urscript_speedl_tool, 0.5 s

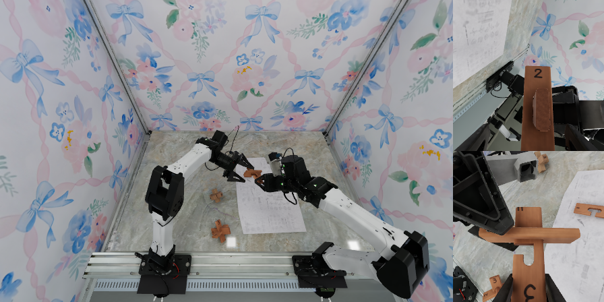R 138 674 391, -62 64 45, 78 51 36, 27. L 90 674 426, 88 33 -34, 44 -85 31, 71. Camera 879, 0 78 63, 100 -1 0

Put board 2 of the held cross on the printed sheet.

speedl(in_tool([0.000, 0.000, 0.000, 0.00, 0.00, 0.00]), a=5) # right
rq_move(209) # right
speedl(in_tool([0.000, 0.002, 0.000, 0.00, -0.01, 0.01]), a=5) # left
rq_move(55) # left
